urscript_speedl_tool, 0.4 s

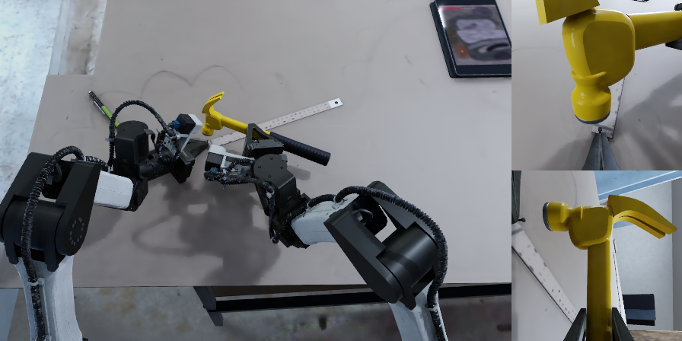R 4 790 469, -27 19 94, 18 -95 25, 22. L -104 856 475, 72 39 57, 62 -2 -78, 0. Camera 874, 1 90 44, 100 -2 0

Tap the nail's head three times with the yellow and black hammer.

speedl(in_tool([-0.046, -0.121, -0.009, 0.49, -0.17, -0.23]), a=5) # right
rq_move(255) # right
speedl(in_tool([0.000, 0.000, 0.000, 0.00, 0.00, 0.00]), a=5) # left
rq_move(255) # left
